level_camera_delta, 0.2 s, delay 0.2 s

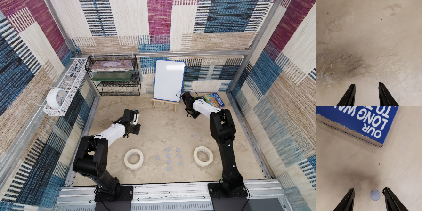R 258 874 630, 34 87 35, 65 5 -76, 42. L -169 840 486, 13 88 47, 96 0 -27, 37. Camera 908, -1 78 63, 100 2 0

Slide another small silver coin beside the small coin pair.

R510512498497503497499 L500500500500500500501
